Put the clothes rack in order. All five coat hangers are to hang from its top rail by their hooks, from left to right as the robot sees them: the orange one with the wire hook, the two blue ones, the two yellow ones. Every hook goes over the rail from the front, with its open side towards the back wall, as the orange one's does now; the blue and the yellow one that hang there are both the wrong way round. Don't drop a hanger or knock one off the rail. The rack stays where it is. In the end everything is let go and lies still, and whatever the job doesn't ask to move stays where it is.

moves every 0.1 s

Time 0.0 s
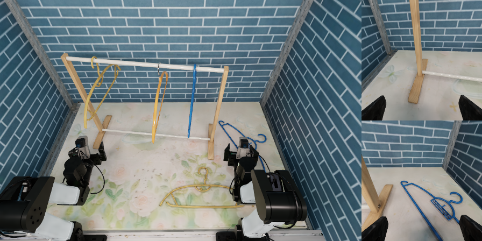C549 R567691379519518596598492482092 L400689381488512599599501512092

L498494502499501500486
L496488504498501499486
L494474504497503499478
L492462505496504499485
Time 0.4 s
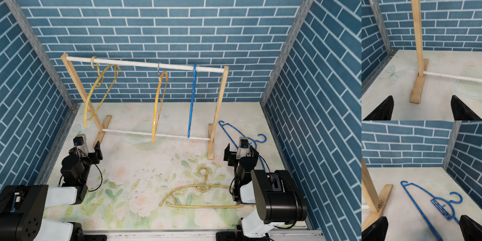C549 R567691379519518596598492482092 L399684381489513598599500512069

L495460497494506499478
L498467489490507499485
L504476479486508499484
L507478473484509499491
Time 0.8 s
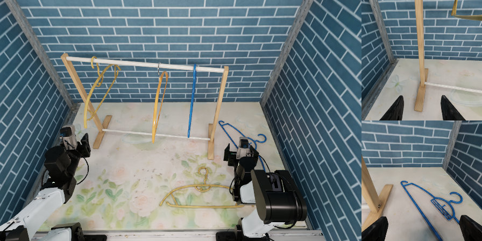C549 R567691379519518596598492482092 L397668378493514599600499508046

L511475468484509500495
L514473465485509500500
L518470465484509500500
L520467466484508500500
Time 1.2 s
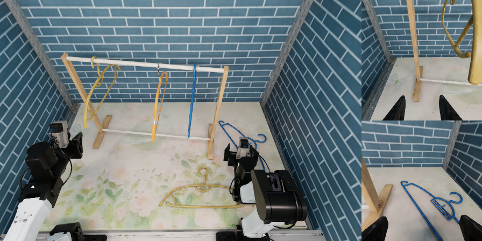C549 R567691379519518596598492482092 L400653368499522598600499501043

L522462476484508501500
L525459485485509501500
L524460502485508501500
L522463516485506501500
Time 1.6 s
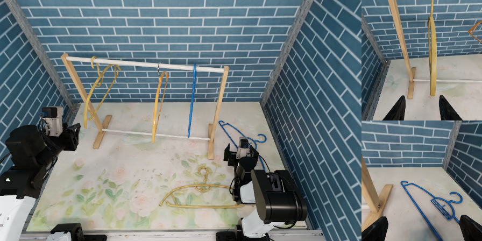C549 R567691379519518596598492482092 L408634366508530595600499492043

L519474524486504501500
L515479525489503501500
L507490513492500501500
L502490502497499501500
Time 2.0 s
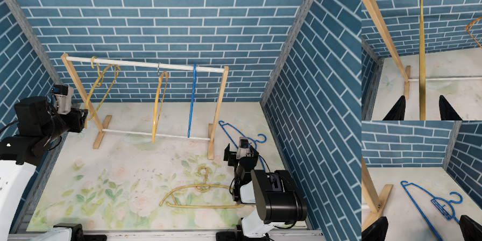C549 R567691379519518596598492482092 L413630375512542590599499488043

L500494495
L500494496
L500491497
L500490497
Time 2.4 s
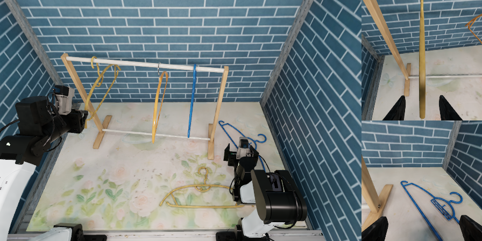C549 R567691379519518596598492482092 L412630374511544589599499488043

L500490498
L500492498
L500495499
L500497499
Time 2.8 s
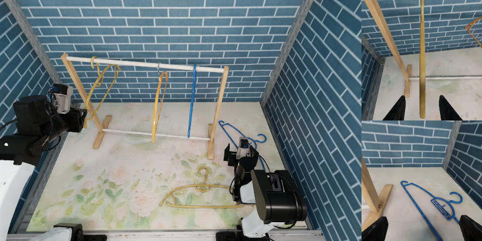C549 R567691379519518596598492482092 L412628374510543590599500489043

L500498499
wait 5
L501503506
L502506513
L503511522
L504515531
L503517533
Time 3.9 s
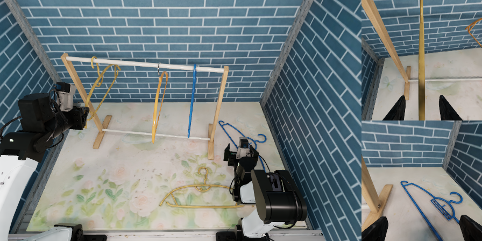C549 R567691379519518596598492482092 L413629377511543590599500488043

L503516530
L501512521501500500484
L501509514501500500484
L500508509501500500491
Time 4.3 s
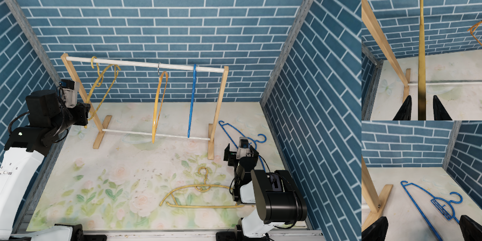C549 R567691379519518596598492482092 L414631383511542590599500488028

L500509507
L500511506
L500511506
L500509505499500500473
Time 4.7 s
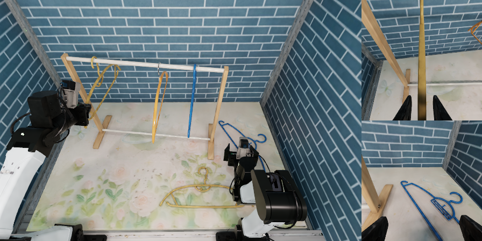C549 R567691379519518596598492482092 L414632384511542590599500488020

L500505504499500500473
L500503503499500500489
L500503501499500500491
L500503500499500500491
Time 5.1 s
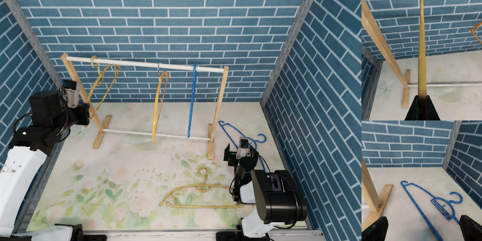C549 R567691379519518596598492482092 L414633385511541590599500488010

L500503499499500500491
L499499498
L499495497498500500491
L500488496497500500491
L500481495496500500491
L500475495495500501491
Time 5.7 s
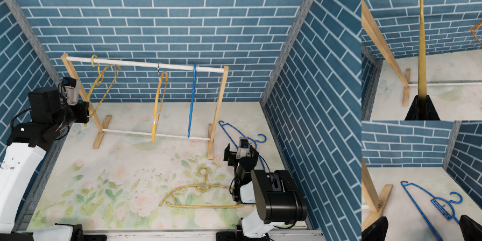C549 R567691379519518596598492482092 L414630386511544589599499488010

L499472496496500501491
L500473498496500501491
L500476499495500501491
L501481503495500501491
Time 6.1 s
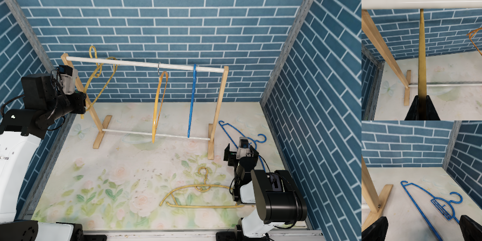C549 R567691379519518596598492482092 L414622387511546588599499488010

L501483506495500501491
L502488509494500501491
L503491512494500501491
L503500513494500501491
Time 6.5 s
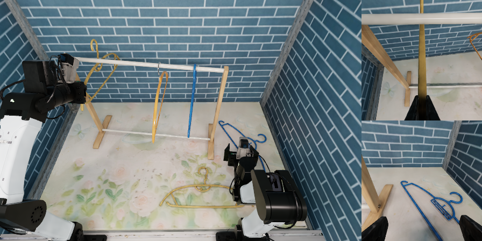C549 R567691379519518596598492482092 L414618392510550586599499489010

L503509513494500501491
R496499502499496499493 L502521507495500501491
R493498504499491498493 L502527504
R487496505498485496490 L502531495500505501491
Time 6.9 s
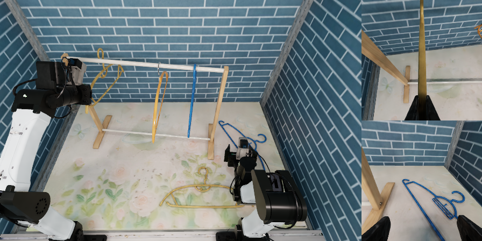C549 R566693379516520597599492486084 L415630397510559580599499489010

R482492506498479495493 L502526489504510502491
R476489504498475494490 L504513482509517503491
R473490501498472493493 L505504480512523504491
R470494495497470493490 L507503478512526504491
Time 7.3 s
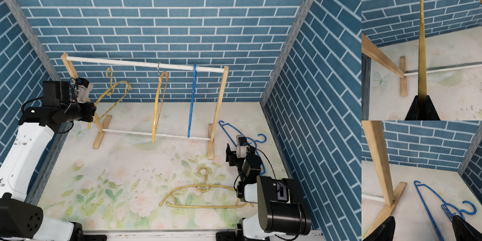C549 R562689379496521598599488506072 L415645391518562576597501476010

R469497491496469493493 L510508477511529504491
R475498492497476495500 L511501484510523503491
R475497489497477495492 L513503482510523503491
R475498487497476495492 L513505479510525503491
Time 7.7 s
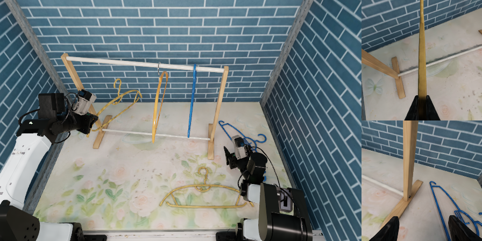C549 R555689377475525594594484529062 L417652385532561572590504456010

R480497489498480495500 L510502480509521503491
R480495487498479495493 L510505478509522503491
R477497484498476495494 L512508476509524503491
R481496486499480496500 L511507477508520502491
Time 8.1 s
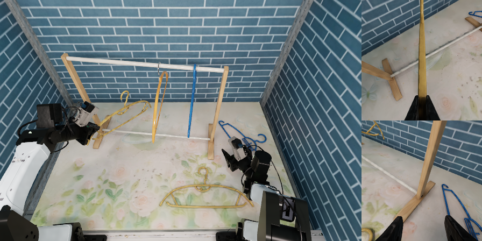C549 R551687373459527587587481546054 L418660378543561567580508441010

R479496483499478497493 L512509475508522502491
R477498480498476497493 L513511473509524502491
R482496483499480497500 L511507476508521501491
R480495482499479497494 L513510474508522501491
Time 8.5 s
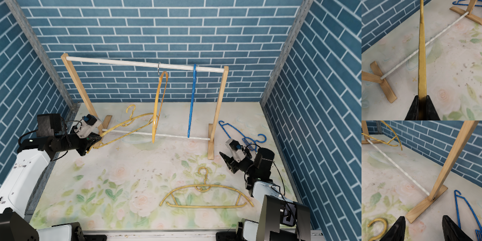C549 R546686369445530578576479562047 L420667372552561560569512428010

R478496479498477498494 L515512471508524501491
R482497482499480498500 L514510473506521500491
R480497479499479499500 L514513470505522500491
R478498476499477499500 L516515468506524500491
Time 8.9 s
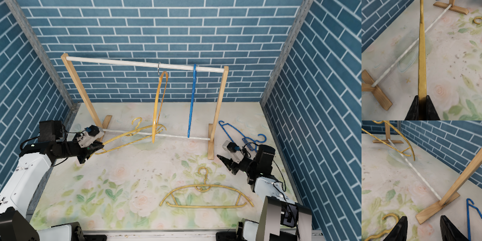C549 R541686365432532566563478575043 L422673366560560552554517418010

R481497479499481500500 L515512471504520499491
R478497478499478500500 L518513469504522498491
R475500474497476501500 L521511468505525498491
R471499472497473501500 L528509467504528496491
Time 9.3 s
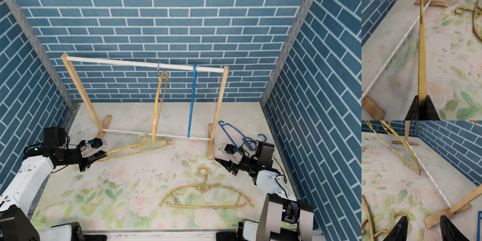C549 R537684361422534553547475585043 L425680359567561542537522410010

R468498468497471502500 L534506467502530495491
R469499467497472502500 L539495473501528493491
R473499469497476503500 L540486477501525492491
R477498471497480504500 L534478484501520492491
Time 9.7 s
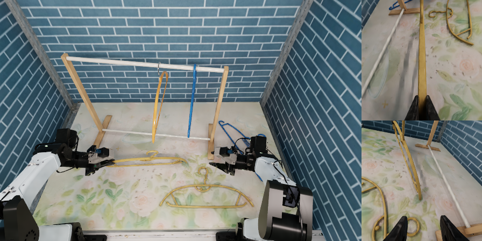C549 R530684356413537533524474594043 L435682353576560524513523404010

R481496475497485504500 L526476489501515492491
R484495479497488505500 L522477490500511492491
R487494483497490505500 L519480490498509492491
R489494486497491505500 L518481490497508492491
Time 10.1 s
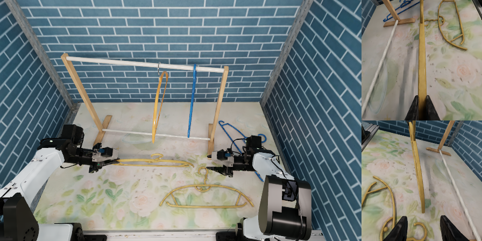C549 R527685352410537523514474596043 L440679353579558518504525403010

R490494488497492505500 L516481492497507492491
R490494488496493505500 L515481491497507493491
R490494488496494505500 L515481491498506493491
R490493488496494505500 L515481491498506493491
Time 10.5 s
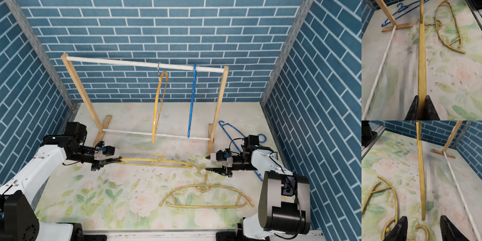C549 R525685350409537518508473596043 L442677353581557515500525403010

R491493489496495505500 L513483491497506493491
R493493491495496505500 L510484492497505493491
R494494492495497505500 L508485492497504493491
R494494493495498505500 L508487491497503494491
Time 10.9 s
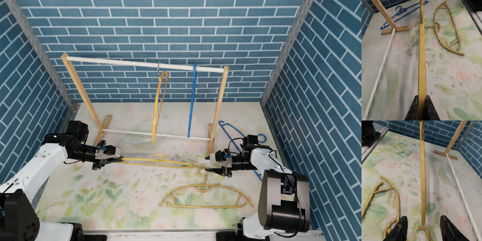C549 R525685350409537516506473596043 L444677353581557513498525403010

R495494493495499505500 L507487491497503494491
R495494493495499505500 L507487491497503494491
R496495494496499504500 L506488493497502495491
R497496496497499503500 L504491494498502496491
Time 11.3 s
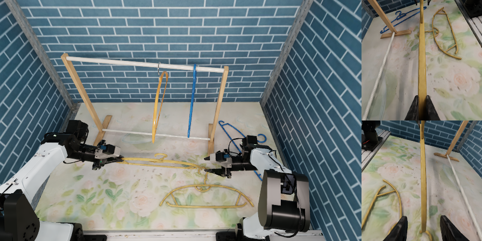C549 R524683348407535514506476597043 L445674351584554511497524403010

R498498498 L503495496
L501499498
hold
hold
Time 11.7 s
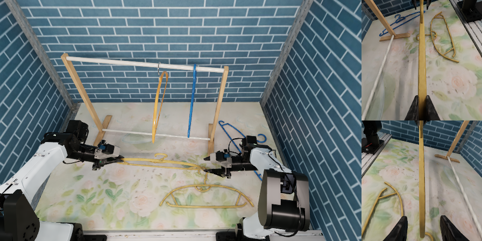C549 R523683348407533513506477597043 L445673350585552509497523403010

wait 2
R496502501
R492503501499500500500
R486506501
R483508501
